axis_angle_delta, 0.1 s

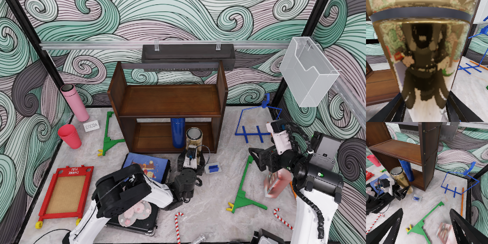R 255 -308 313, 79 38 -49, 44 -90 1, 89. L 358 -93 121, 98 -19 -5, -19 -98 -2, 65. Camera -127 -54 880, 65 0 -76, -1 -100 -1

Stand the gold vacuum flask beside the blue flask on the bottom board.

right gripper: 9.0
left position: 0.1 -0.1 0.1; rotation: -0.58 -0.74 0.33 0.2; gripper: 2.4
